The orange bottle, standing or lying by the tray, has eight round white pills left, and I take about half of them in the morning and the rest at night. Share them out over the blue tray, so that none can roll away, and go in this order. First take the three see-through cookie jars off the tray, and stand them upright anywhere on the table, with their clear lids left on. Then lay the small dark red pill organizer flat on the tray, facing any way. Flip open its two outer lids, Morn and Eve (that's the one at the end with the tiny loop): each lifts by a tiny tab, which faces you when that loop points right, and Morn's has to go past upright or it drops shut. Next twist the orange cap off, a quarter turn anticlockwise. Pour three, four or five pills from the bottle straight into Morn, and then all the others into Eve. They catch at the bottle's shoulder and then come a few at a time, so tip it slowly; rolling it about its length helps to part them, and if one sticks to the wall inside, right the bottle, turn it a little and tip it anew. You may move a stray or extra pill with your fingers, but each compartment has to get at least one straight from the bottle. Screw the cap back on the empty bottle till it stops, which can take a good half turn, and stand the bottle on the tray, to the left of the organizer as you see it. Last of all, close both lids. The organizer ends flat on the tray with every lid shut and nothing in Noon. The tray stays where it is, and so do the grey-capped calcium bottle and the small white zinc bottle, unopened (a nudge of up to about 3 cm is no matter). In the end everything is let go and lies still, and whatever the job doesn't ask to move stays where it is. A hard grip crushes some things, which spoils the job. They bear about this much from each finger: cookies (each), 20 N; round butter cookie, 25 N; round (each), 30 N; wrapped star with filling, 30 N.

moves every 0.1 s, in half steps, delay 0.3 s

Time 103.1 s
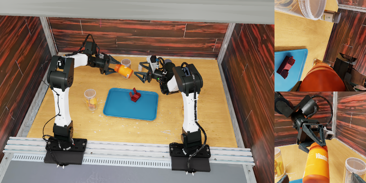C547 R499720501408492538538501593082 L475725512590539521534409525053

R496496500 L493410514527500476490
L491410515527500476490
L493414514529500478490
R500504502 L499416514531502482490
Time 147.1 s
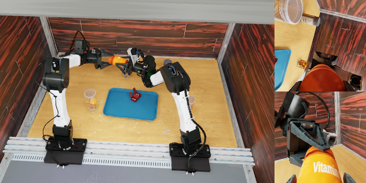C547 R472715510408490537536510593071 L469713514594523525517404524053

R504506502 L475494519504492500490
R531510490 L479496517502492500490
R559512481 L483496517502492502490
R561512476 L491498513502494502490
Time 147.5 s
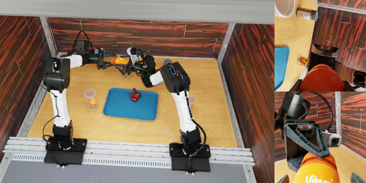C547 R472715510408489537536511593081 L471712513595521522517403520053

R574492472502500498492 L496500508
R578470463508500498492 L498500506
R578466455510498497484 L498500506
R568480458505498486484 L486504505504498508490
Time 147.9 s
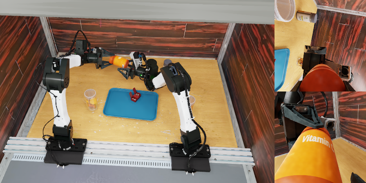C547 R478723509408495539538515591080 L469712514595520524516403519053

R554500461500498472484 L474506502509502514490
R544520459492498460484 L479514489517506523490
R540534460487500455484 L490522475522510533490
R542552461481500451486 L506534458524514539490
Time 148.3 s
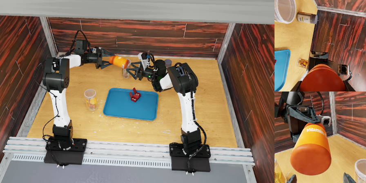C547 R488721505409497541540516590062 L468712515595521525516403518053

R546568461475502447492 L509534451526516541490
R548572463473504445500 L515524447531518542490
R550564465475506447500 L515516445535518542490
R550550467479504447500 L511514445535518542490
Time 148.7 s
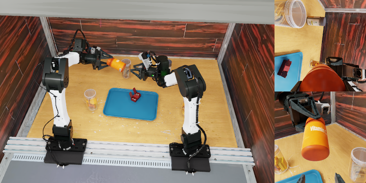C547 R493722501410514541542511590039 L465715514592530526529405509053

R552544467481504449500 L509520445533518544490
R552542465481504449500 L507532444529516544490
R552542463481504449500 L505538444529516544490
R552540461481504449500 L503538444529516544490
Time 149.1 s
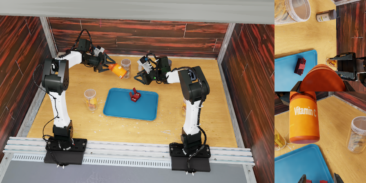C547 R499734496419545539548512587037 L468718508586545525549413489053

R552536461481504449500 L503532448531514544490
R550534459481502449500 L503530450531514544490
R550532457481502449500 L501530452531514546490
R552534459479502449500 L499530456531514546490
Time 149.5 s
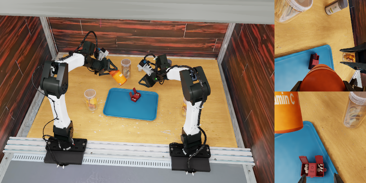C547 R506740493432564536553509584037 L471723501578557525562426475053

R552540457477502449500 L497530456531514546490
R548540461477502455500 L495530456531514544490
R544542463480502461500 L496528458533514544490
R534534470482500473500 L496526462535512544490
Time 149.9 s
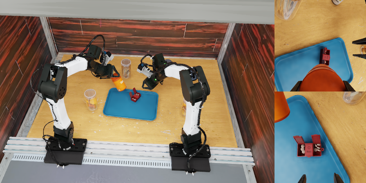C547 R513746488453583530557503582037 L474728494566569530574447458053

R523520477489498483500 L496524466537512544490
R513508485493498490500 L496530470537512542490
R507504490496496494500 L494532474534510538490
R503502490496496496500 L491524486528506528490
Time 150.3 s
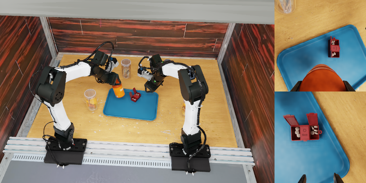C547 R518750485468591525559499581037 L475733487555576533578466447053

R504502492 L490520497521502519490
R502502492 L490516507515500509490
R502504494 L492518504512500505490
R500502496 L498518500508500504490
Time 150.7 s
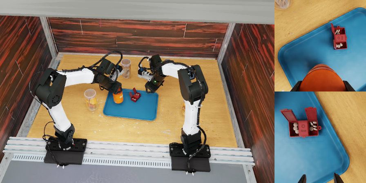C547 R519751484471593523559498580037 L476740480543581540577490438053

L498520498506500504490
L500518498
L500520496
L500524494
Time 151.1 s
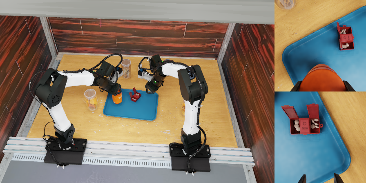C547 R520751483472593522558499581037 L475742481541580544578494438053

L500528492
L498526492
L498520492
L498514494
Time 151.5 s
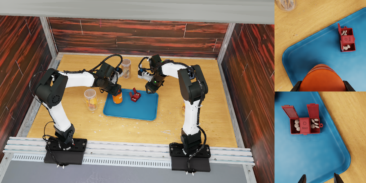C547 R520751483472594521558499581037 L476743482542579546578495438053

L498514494500502504533
L498514492498502506533
L498516492498502506522
L495516490498502506500
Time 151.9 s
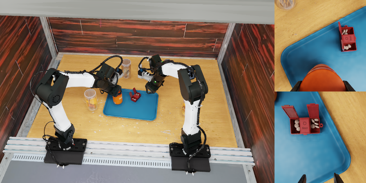C547 R520751483472594521558499581037 L476745482542578546578495438053

L496512492
L496506496
hold
hold
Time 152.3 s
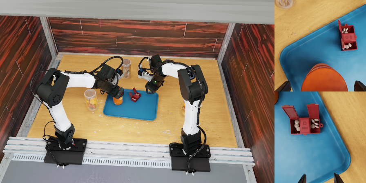C547 R520751483472594521558499581037 L476746481541579545578496437084

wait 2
R479502509498500496500 L489476485
R457502521493500490500 L478452471
R459504518493500490500 L476448469
R463508514489504485500 L462434472498496500500
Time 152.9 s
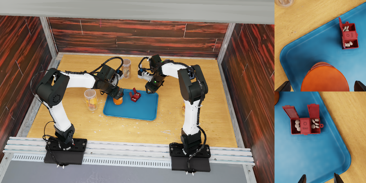C547 R519751483471593521558499581037 L475746481540580545578497437084

R473510510487508481500 L450436475494492502500
R469510516487508477500 L440434475492492504500
R465512512487506477500 L429430490492486504500
R468514508485506475500 L420436499490484505500
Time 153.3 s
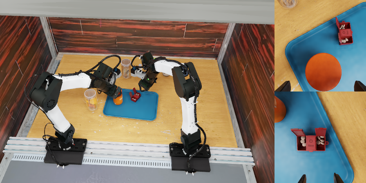C547 R510750487473594518555500583037 L472740477540580545578497437084

R473512510485508475500 L414446503486482507500
R475514510484508473500 L412452501484482507500
R476516505482508473500 L416450497482484507500
R482518501482508473500 L422450495484486505500
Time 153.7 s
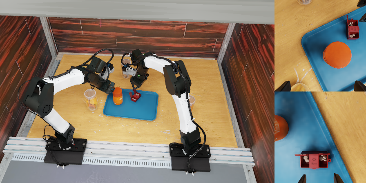C547 R499751492479597515555499584037 L461731477534582546583498444084

R494536496483506475500 L425450492484486505500
R505552490485506477500 L425454490484486505500
R517562487487506479500 L439462488484488503500
R519562491491506482500 L453472489486492503500
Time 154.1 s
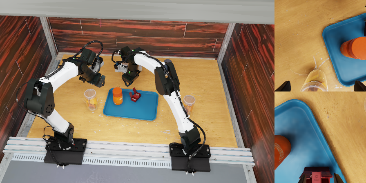C547 R489751497485598512556499583037 L448724481524586545589499454084

R520542495495504488500 L477488485488498501500
R520526497499504490500 L491494484490500499500
R526514492500504492500 L497494488494502496500
R529504488500504492500 L500490492496500494500
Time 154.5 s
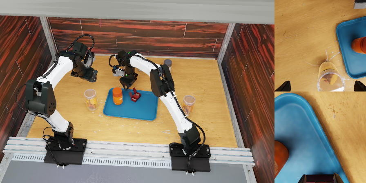C547 R488759496491599506556500583037 L438719482518589543592500461084

R533488486502502494500 L500488496
R533468490504502496500 L502488496
R534452494508502498500 L502490498
R534446494510502499500 L502494498
